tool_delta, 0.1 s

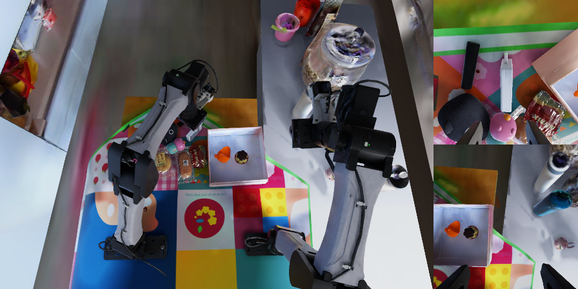R 237 591 249, -6 87 49, 100 3 7, 71. L -77 783 352, 2 100 2, 79 0 -61, 44. Camera 889, 1 94 33, 100 -1 0

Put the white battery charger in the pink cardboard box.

R497506492494499503500 L494501511500495502499
